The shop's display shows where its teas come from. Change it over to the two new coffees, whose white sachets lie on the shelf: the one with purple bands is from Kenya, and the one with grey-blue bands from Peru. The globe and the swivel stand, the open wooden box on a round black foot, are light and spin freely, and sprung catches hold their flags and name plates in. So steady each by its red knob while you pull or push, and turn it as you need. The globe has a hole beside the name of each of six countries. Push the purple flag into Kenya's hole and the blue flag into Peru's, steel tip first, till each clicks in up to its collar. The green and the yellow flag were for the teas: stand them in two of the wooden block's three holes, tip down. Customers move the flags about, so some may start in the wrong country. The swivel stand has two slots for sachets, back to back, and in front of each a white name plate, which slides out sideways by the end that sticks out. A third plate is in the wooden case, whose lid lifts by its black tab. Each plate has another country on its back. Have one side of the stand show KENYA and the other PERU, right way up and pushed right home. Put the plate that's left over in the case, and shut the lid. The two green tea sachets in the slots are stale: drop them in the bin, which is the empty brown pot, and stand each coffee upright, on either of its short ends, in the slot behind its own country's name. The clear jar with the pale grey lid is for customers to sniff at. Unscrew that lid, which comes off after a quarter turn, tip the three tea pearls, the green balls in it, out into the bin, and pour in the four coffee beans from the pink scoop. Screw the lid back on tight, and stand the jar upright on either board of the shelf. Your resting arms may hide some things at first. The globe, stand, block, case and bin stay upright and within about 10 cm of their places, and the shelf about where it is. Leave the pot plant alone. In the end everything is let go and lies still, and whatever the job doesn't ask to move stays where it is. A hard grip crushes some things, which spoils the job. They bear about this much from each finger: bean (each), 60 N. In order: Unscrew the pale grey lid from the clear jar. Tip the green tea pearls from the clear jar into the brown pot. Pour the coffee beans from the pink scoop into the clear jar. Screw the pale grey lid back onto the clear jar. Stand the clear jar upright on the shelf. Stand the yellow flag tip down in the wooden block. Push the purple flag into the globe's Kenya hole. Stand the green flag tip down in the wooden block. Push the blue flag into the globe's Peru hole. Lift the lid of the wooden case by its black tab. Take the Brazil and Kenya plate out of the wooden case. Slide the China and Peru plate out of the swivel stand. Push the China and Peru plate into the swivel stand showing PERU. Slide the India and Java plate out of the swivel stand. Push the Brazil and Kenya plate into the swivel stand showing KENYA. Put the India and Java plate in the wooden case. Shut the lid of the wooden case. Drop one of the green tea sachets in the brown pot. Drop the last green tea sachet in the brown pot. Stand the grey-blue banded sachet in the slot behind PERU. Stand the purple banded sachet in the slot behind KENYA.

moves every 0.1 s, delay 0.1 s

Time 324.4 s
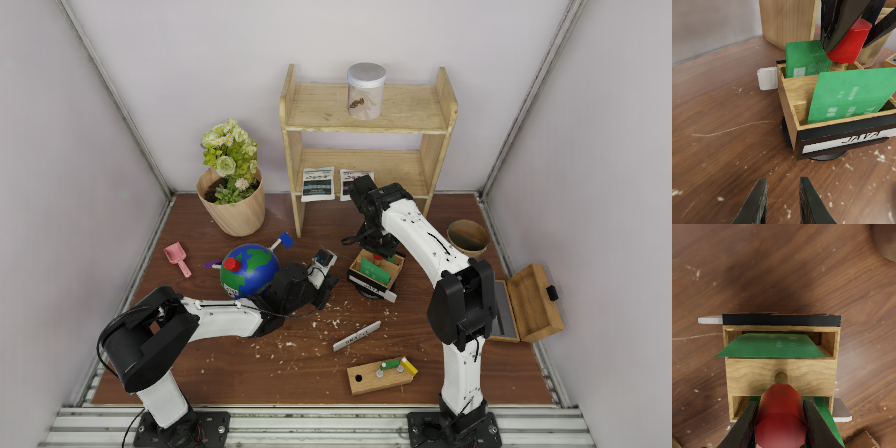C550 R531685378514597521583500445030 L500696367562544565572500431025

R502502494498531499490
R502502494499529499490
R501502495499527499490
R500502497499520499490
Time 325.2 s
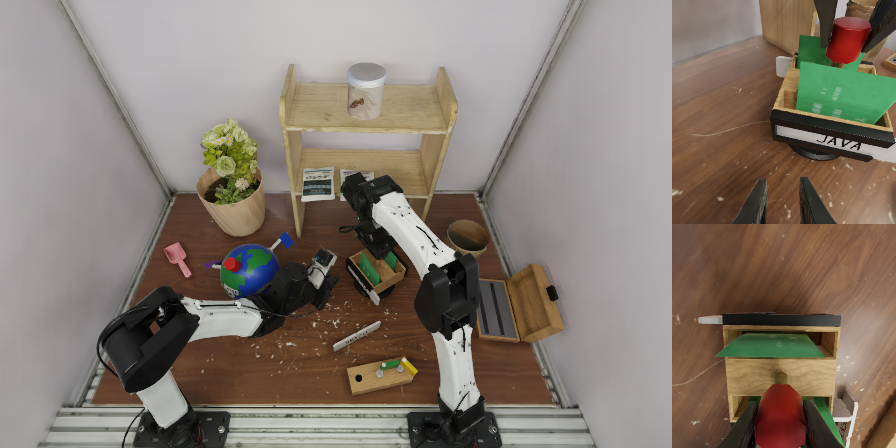C550 R532685377521597514554500416030 L500696367562544565572500431025

R498501499
R499502499
R499502499
R499502499
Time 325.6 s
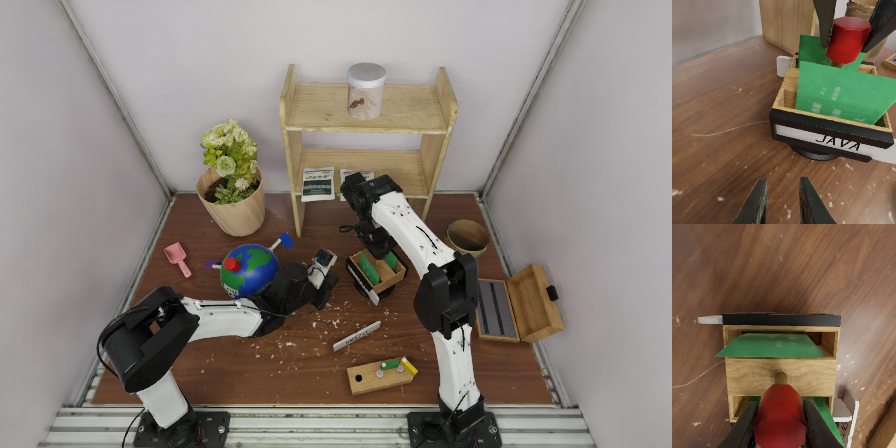C550 R532685377521597514553500415030 L500696367562544565572500431025

R499502499
R499502499
R499502498
R499502498
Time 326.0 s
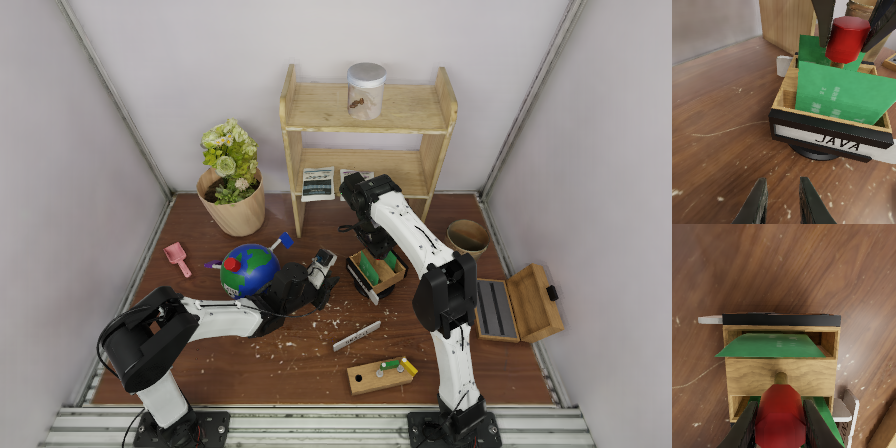C550 R532685377522597514553500415030 L500696367562544565572500431025

R500502499
R500502499
R500502499
R500502499
R500502499
R500502499
R499502499
R500502499
R500502499
R500502499499500500518
R500502499499500500518
R499501499499500500515
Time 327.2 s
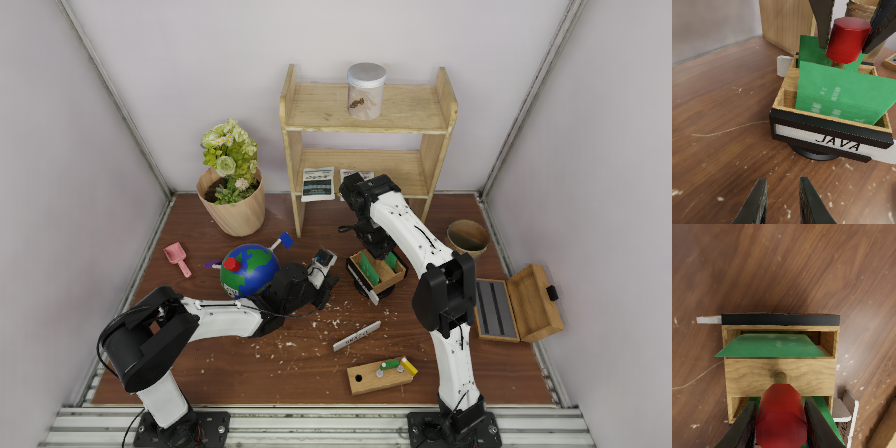C550 R531686377523597512553498415039 L500696367562544565572500431025

R500492499
R501486500504500502500
R502486500504500502500
R501486501504500502500
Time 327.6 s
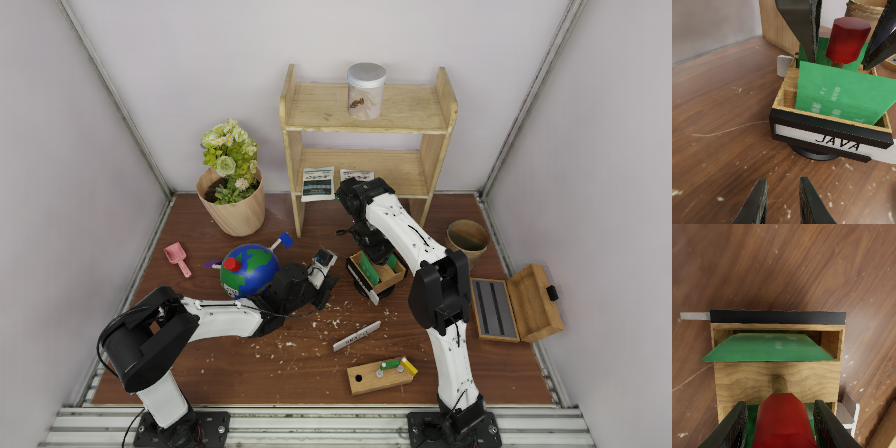C550 R531689377524596510553495415047 L500696367562544565572500431025

R501487501503499502500
R500491503503495502500
R499495504502491502500
R499498505501484501500
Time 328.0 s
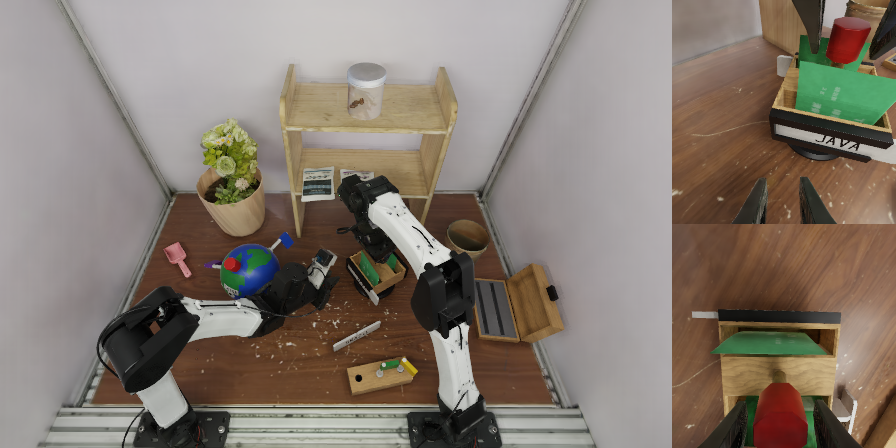C550 R531686377523597513555498416047 L500696367562544565572500431025

R499500507501478501500
R499501507501473501500
R497501507501471501500
R497500508502470501500
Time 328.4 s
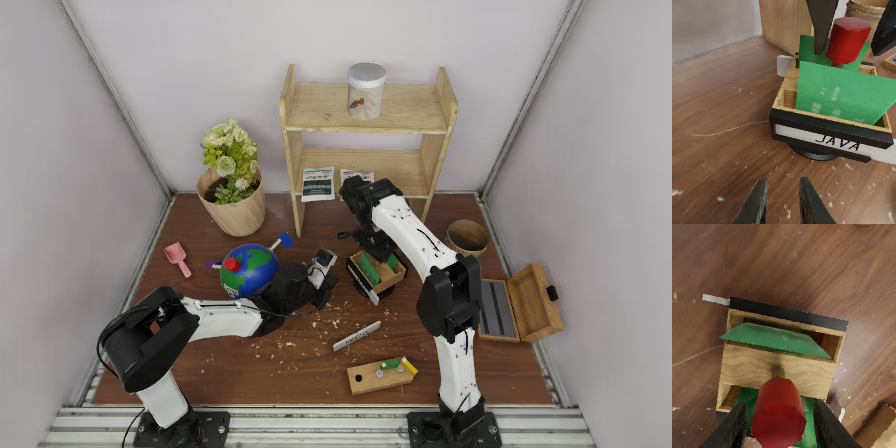C550 R531685376519597516570497429047 L500696367562544565572500431025

R497500509502470501500
R498501509502470501500
R498501509502469501500
R497501509502469501500
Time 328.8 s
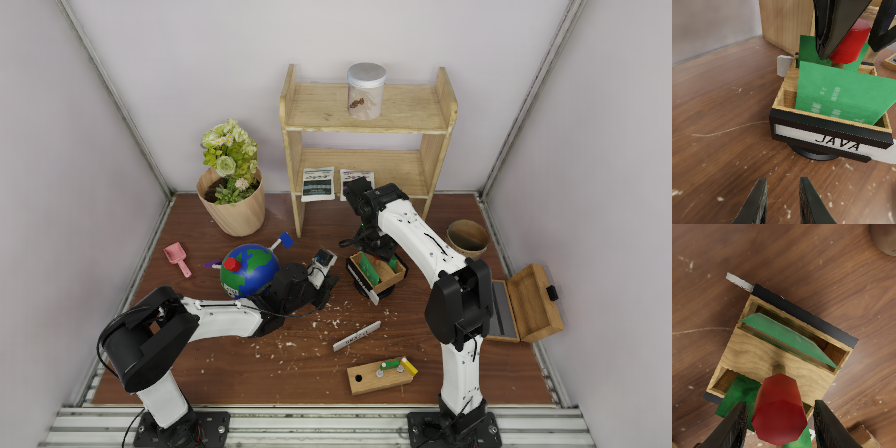C550 R531685376514597520587497451047 L500696367562544565572500431025

R497500509502469501500
R496500509502469502500
R496500508502469502500
R496500508502469502500
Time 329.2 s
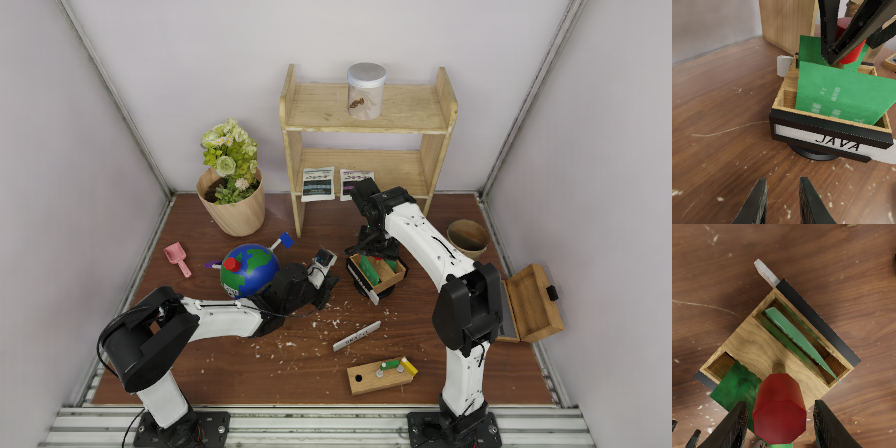C550 R531685375508597522598497478047 L500696367562544565572500431025

R496500507502469502500
R496500507502469502500
R496501507502469502500
R496500507502469502500
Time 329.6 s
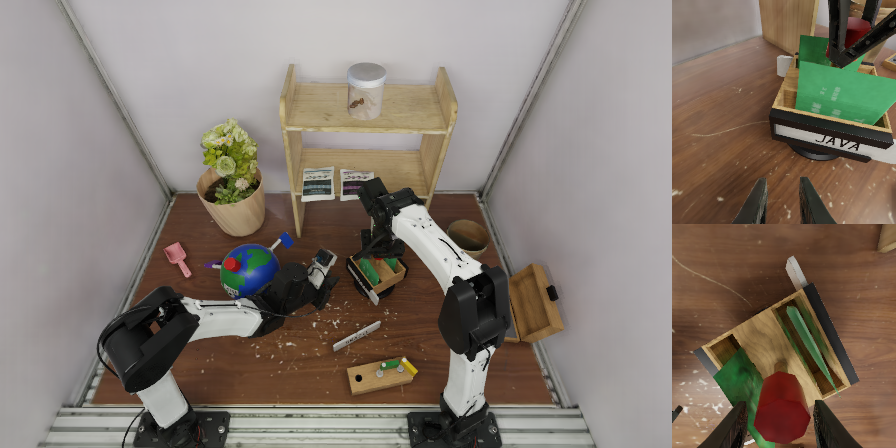C550 R531685375501598522600498506047 L500696367562544565572500431025

R495500506502469502500
R495500506502469502500
R495500505502468503500
R496500505502468503500
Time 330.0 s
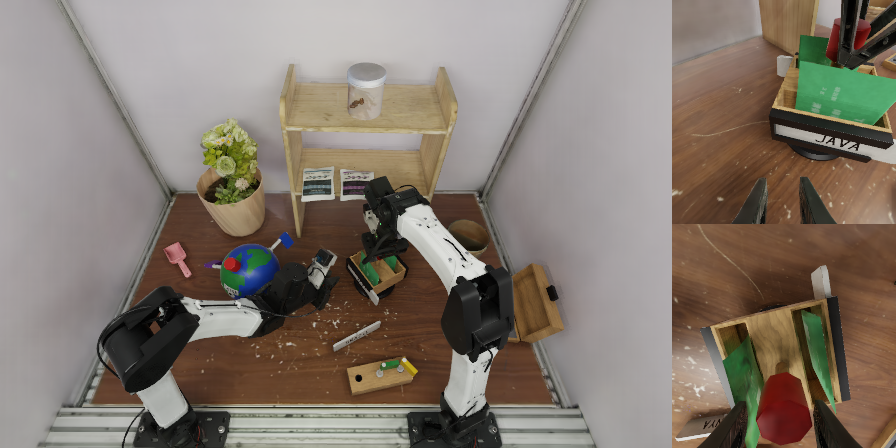C550 R531685375495598520594498534047 L500696367562544565572500431025

R496500505502468503500
R496500504502469503500
R495500503502469503500
R495500503501469503500
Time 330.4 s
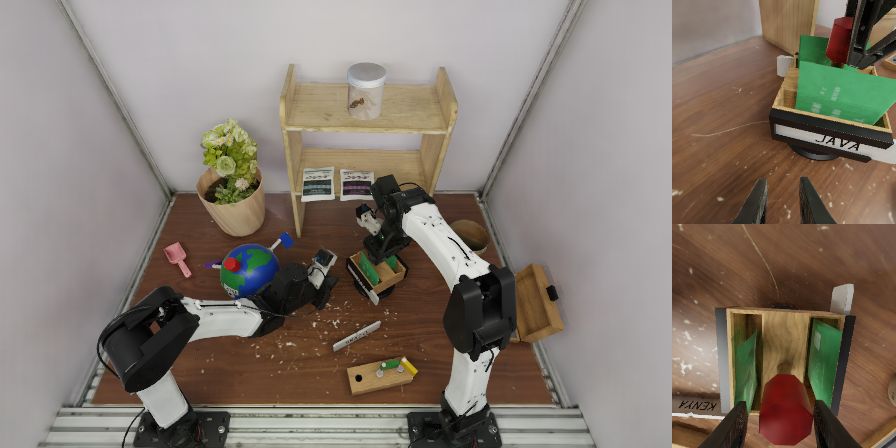C550 R531685376488598518581499559047 L500696367562544565572500431025

R495500503501468503500
R495500504500468503500
R495502504500468503500
R495506504499469503500
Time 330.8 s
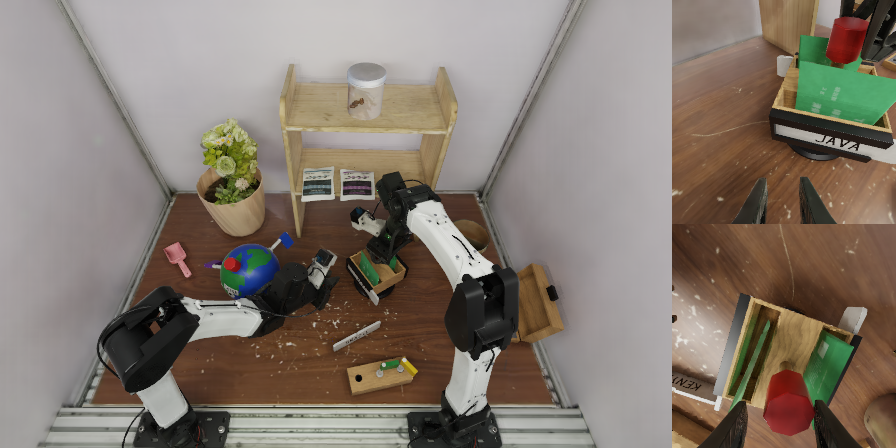C550 R531683375482597516561498580047 L500696367562544565572500431025

R495510502498469502500
R495510503497471502500
R495508504498473502500
R496508506498481503500
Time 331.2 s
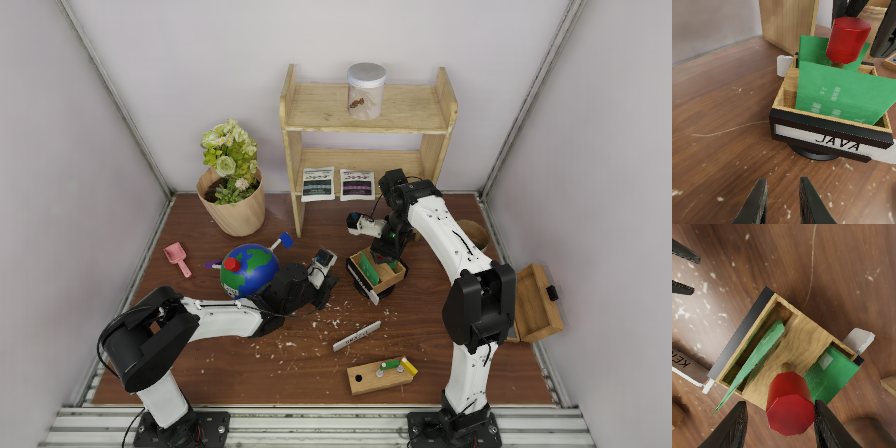C550 R530683375479597510537498593047 L500696367562544565572500431025

R497508505498487503500
R497508505497492503500
R496508505497495503500
R495509505497497503500
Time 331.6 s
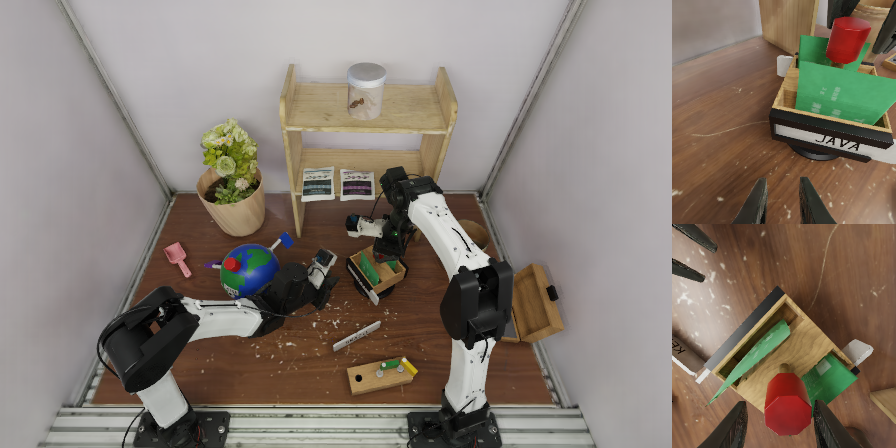C550 R531683376478597508525498597047 L500696367562544565572500431025

R496510504497498503500
R496509504497499503500
R497508504498500502500
R498504503
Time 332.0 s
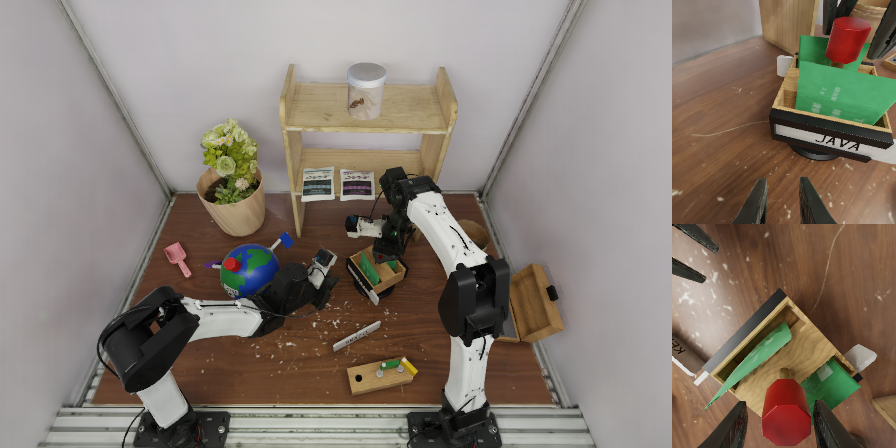C550 R530685376477597505523500597047 L500696367562544565572500431025

R498500502
R499499502
R499499502
R500499502
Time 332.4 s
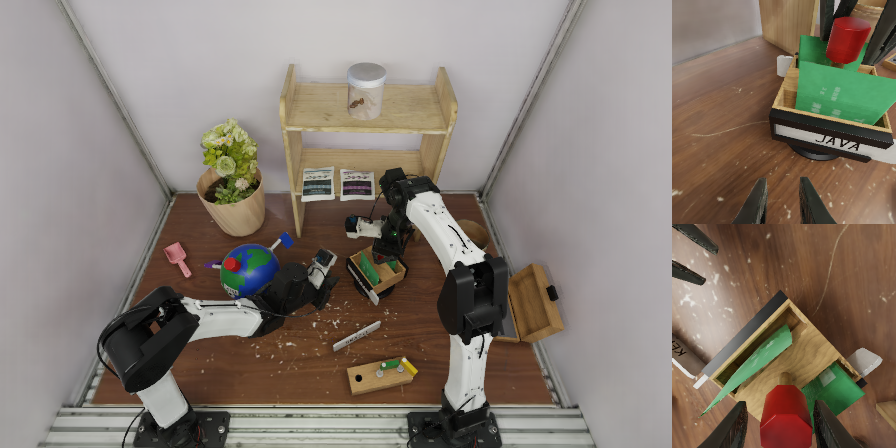C550 R530685376476597504523501597047 L500696367562544565572500431025

R500499502
hold
hold
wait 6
R500500500500500500467
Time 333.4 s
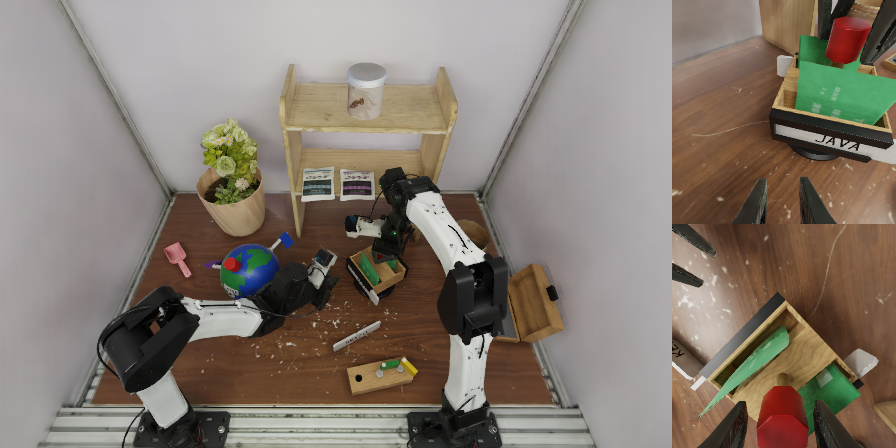C550 R529685377476597505523501597047 L500696367562544565572500431025

R500500500500500500467
R500500500500500500481
R500500499499500500485
R500500499499500500484
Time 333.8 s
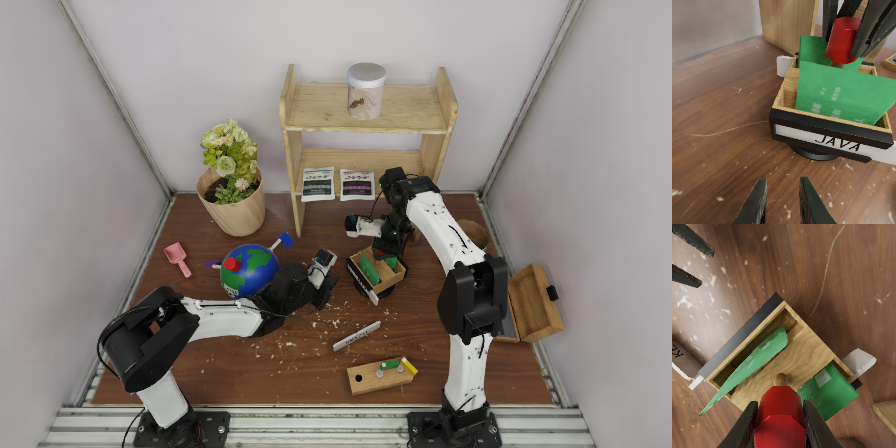C550 R529685377476597505523500597030 L500696367562544565572500431025

R500500499499500500484
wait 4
R499500500500504500490
R498500501500508500490
R499500501500516500490
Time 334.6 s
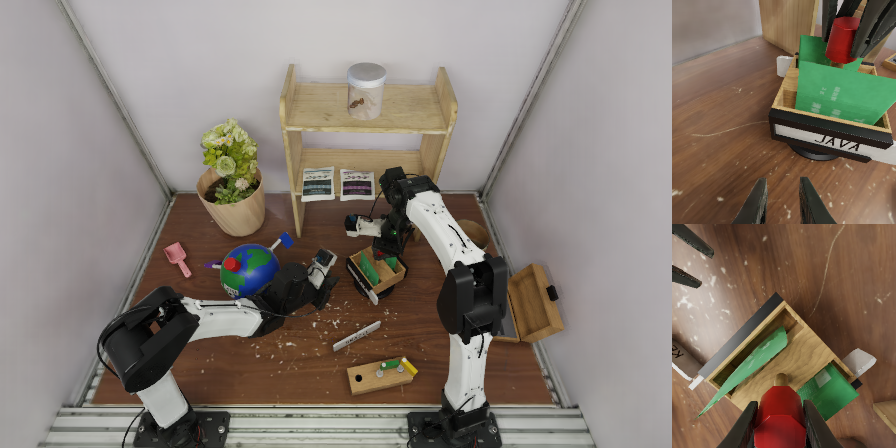C550 R529685377476597505524501597030 L500696367562544565572500431025

R499500502501522500490
R501500501501527500490
R502501501501529499490
R503501500501530498490
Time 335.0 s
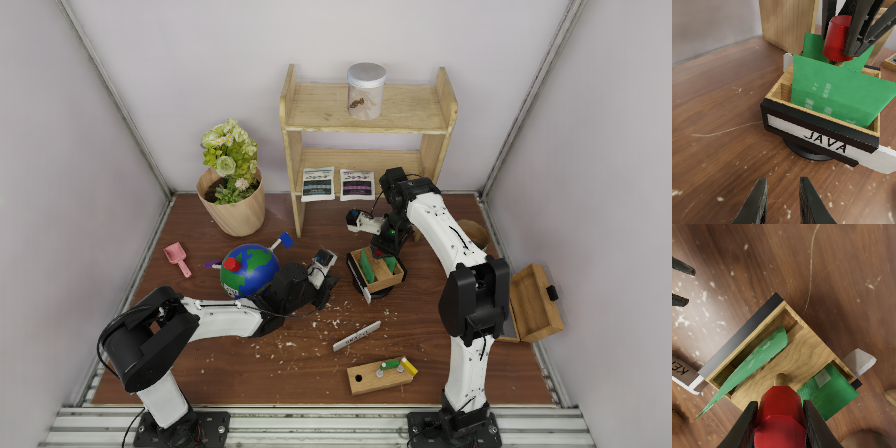C550 R529685378476597509542502591030 L500696367562544565572500431025

R503501500501531498490
R503501499501531498490
R504501499501532498490
R504501499501532498490
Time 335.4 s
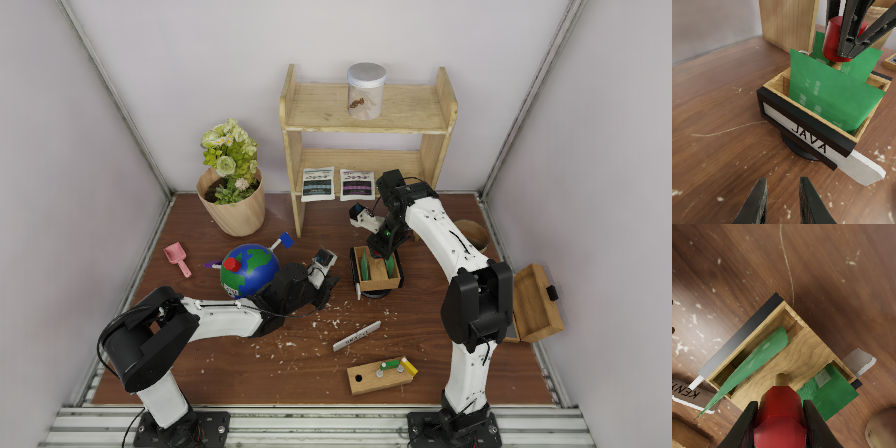C550 R529685378480597515565502576030 L500696367562544565572500431025

R505501498501532498490
R505501498501531498490
R505501497501531498490
R505501497501531498490
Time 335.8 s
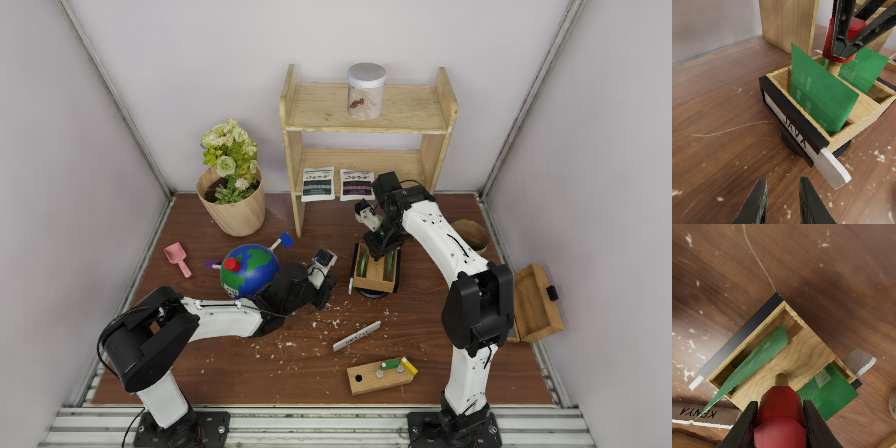C550 R530685379485597520584501555030 L500696367562544565572500431025

R506501496501531498490
R506501496501531498490
R506501496501531498490
R505501495500528498490
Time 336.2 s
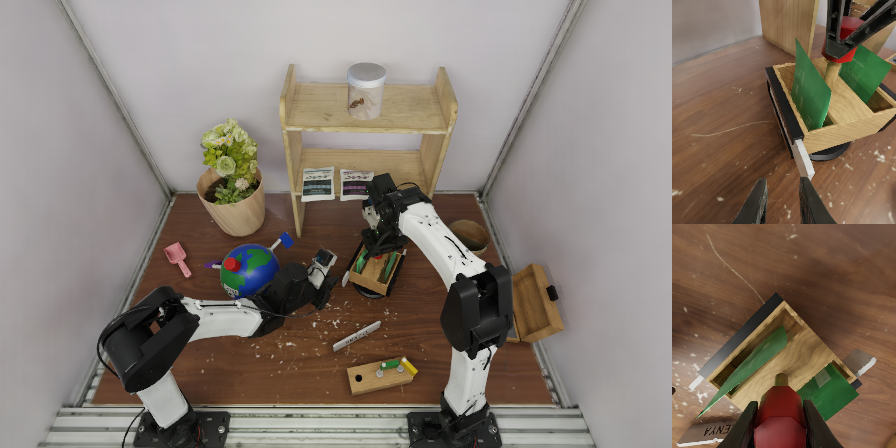C550 R530685379491597523595501530030 L500696367562544565572500431025

R504501495500526498490
R503501495500519498490 L498499498
R501501496500513498490 L496499496500500501500
R501500497500507498490 L498501499
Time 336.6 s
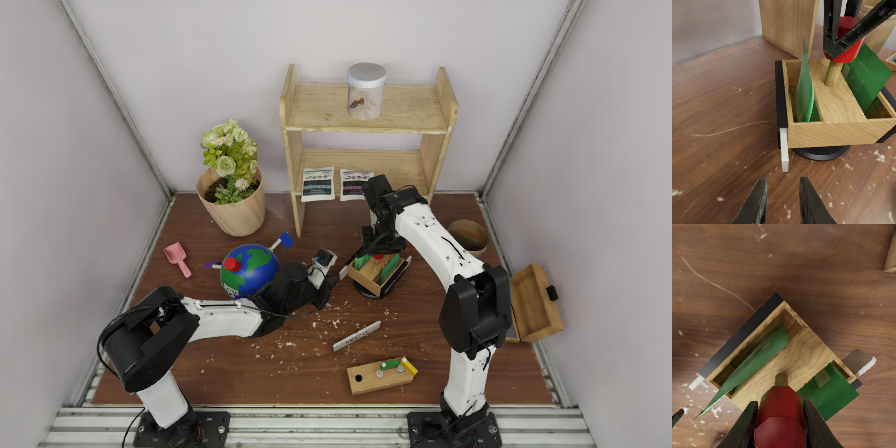C550 R531685378497597525600501508030 L500696367562544565572500431025

R500500497500504498490 L499502501
R500500497500502498490 L500503504
R499500497 L502504506500501502500
R499500497 L504504507
